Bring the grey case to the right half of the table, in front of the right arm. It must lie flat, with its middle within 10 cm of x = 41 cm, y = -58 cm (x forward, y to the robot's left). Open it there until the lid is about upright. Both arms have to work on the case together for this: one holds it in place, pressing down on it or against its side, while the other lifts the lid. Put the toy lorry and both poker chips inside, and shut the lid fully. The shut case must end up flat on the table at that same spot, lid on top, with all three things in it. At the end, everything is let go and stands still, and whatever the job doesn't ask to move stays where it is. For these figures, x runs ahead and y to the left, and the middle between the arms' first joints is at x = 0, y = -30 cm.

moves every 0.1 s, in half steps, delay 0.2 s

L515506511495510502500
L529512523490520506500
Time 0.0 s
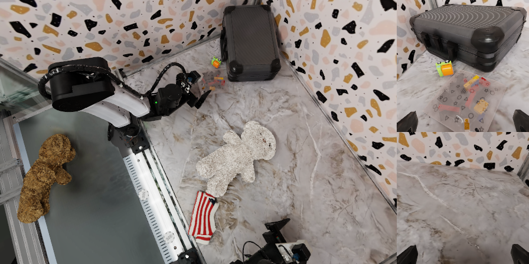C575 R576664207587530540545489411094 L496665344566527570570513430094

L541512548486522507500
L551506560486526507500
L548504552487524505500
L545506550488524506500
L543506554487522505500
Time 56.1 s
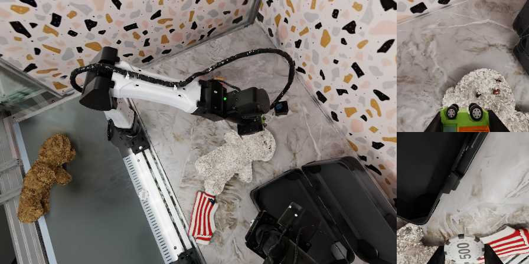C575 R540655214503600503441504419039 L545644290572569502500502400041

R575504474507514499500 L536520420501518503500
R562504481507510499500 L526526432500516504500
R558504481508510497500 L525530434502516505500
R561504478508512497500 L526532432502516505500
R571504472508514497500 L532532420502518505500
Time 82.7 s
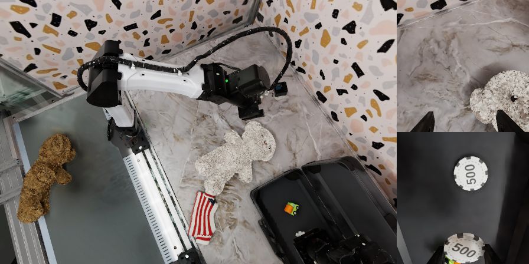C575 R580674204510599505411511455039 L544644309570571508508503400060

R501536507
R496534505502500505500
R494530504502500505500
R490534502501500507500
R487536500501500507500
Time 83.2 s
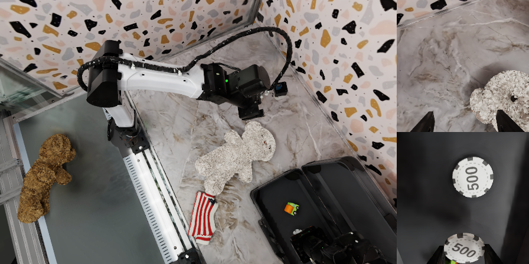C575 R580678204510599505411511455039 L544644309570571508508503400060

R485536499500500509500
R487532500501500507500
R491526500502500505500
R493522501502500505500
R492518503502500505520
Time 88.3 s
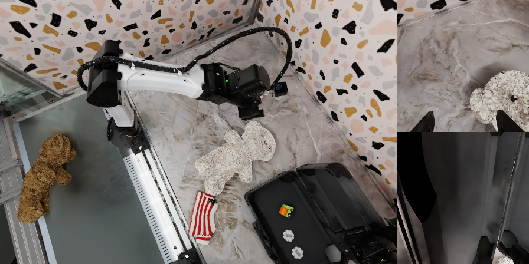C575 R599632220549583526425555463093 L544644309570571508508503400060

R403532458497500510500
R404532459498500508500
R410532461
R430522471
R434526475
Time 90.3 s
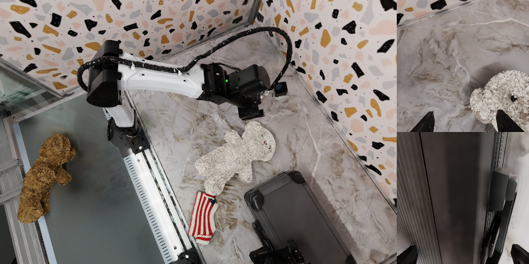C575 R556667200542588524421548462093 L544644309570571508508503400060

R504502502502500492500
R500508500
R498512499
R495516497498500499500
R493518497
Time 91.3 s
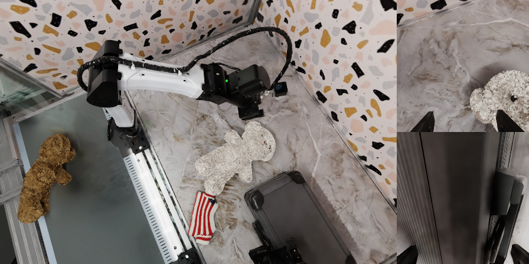C575 R557668200546585526424553463093 L544644309570571508508503400060

R489516495
R489514495496500505500
R489514495497500505500
R489514495497500507500
R489514495497500507500
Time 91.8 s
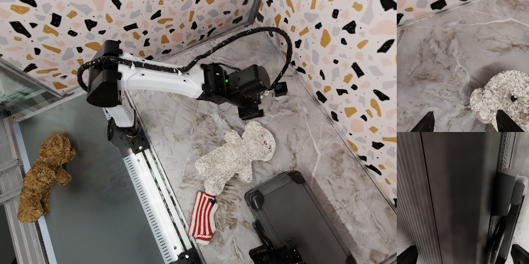C575 R558668200547584526424554463093 L544644309570571508508503400060

R489514495497500505500
R489514495497500505500
R487514494497500507500
R477498487494500513500
R467482482490500517500
R463442480491500514500
R463404480496500509500
R459368478501500498500
R462342482507500486500
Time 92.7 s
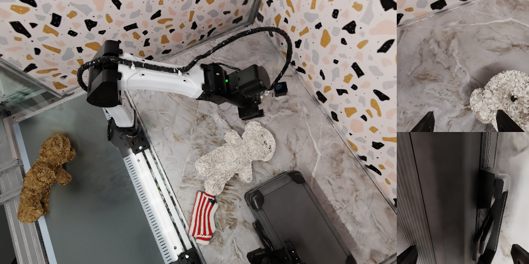C575 R552662197539589522420545460093 L544644309570571508508503400060

R469382485506500487500
R478432490503500493500
R492472494
R503476499
R509470504504500491500
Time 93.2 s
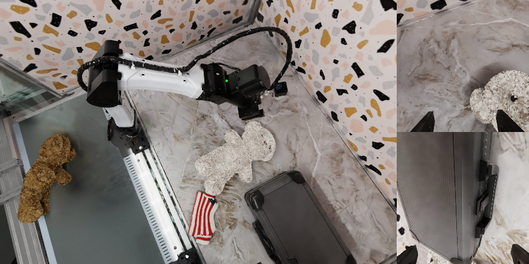C575 R547649195540589522421546460093 L544644309570571508508503400060

R513466506506500487500
R513466506506500487500
R511472505505500489500
R509482504503500493500
R505492503
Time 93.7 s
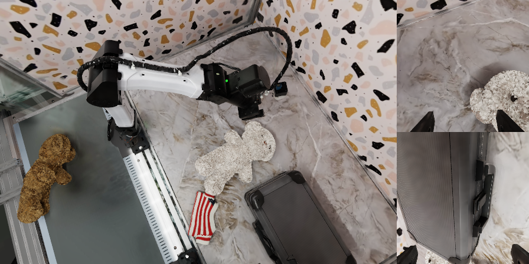C575 R547646195543587524422549461093 L544644309570571508508503400060

R505498503
R505498503
R504498500
hold
hold
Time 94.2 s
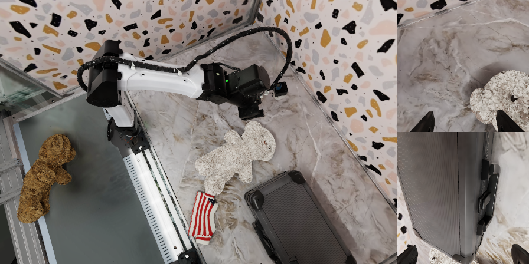C575 R548645196544586525423550461093 L544644309570571508508503400060

hold
hold
hold
hold
hold
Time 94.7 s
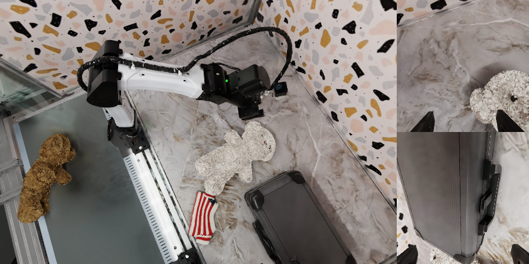C575 R548645196544586525423551461093 L544644309570571508508503400060

hold
hold
hold
hold
hold
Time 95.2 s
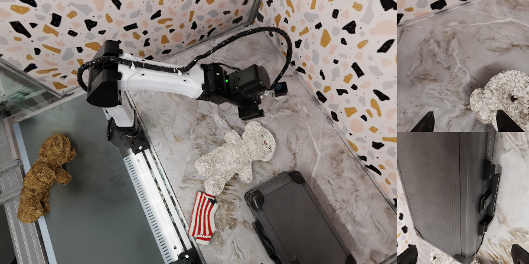C575 R548645196544586525423551461093 L544644309570571508508503400060

hold
hold
hold
hold
hold
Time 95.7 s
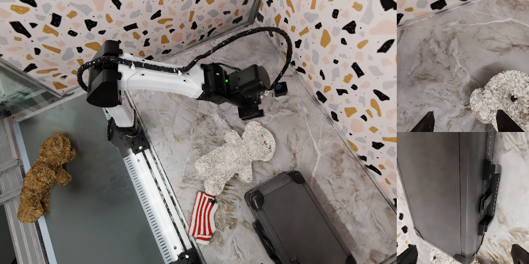C575 R548645196544586525423551461093 L544644309570571508508503400060

done
